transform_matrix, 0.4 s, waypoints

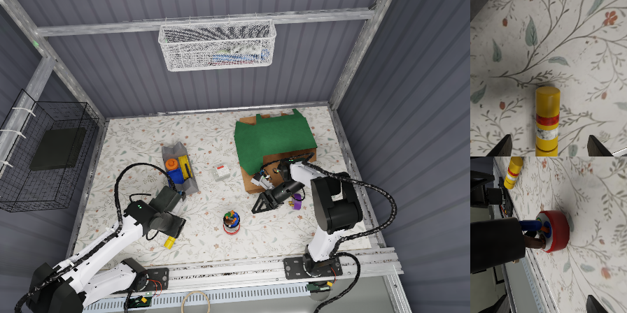R 198 -128 75, -35 79 -50, 31 -41 -86, 61. L 166 177 76, 15 -11 -98, -48 -88 2, 61. Camera -87 -37 962, 51 -2 -86, -7 -100 -1
right matrix: 0.886 0.306 -0.349 0.198 0.454 -0.412 0.790 -0.128 0.098 -0.858 -0.504 0.075; gripper: 0.061
left matrix: 0.865 -0.479 0.148 0.166 -0.468 -0.877 -0.106 0.177 0.180 0.022 -0.983 0.076; gripper: 0.061

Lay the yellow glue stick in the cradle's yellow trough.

right matrix: 0.886 0.306 -0.350 0.198 0.454 -0.413 0.789 -0.128 0.097 -0.858 -0.505 0.075; gripper: 0.060
left matrix: 0.872 -0.480 0.095 0.152 -0.477 -0.877 -0.060 0.184 0.112 0.007 -0.994 0.058; gripper: 0.060
